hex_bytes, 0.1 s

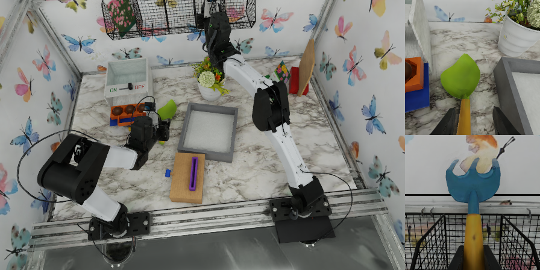R 11 493 847, -9 -25 96, 100 -1 9, 23. L -175 770 516, 24 45 86, 97 -15 -19, 44. Camera 860, -2 86 51, 100 3 0

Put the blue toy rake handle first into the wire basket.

800800800800800800FFF800800800800800800859
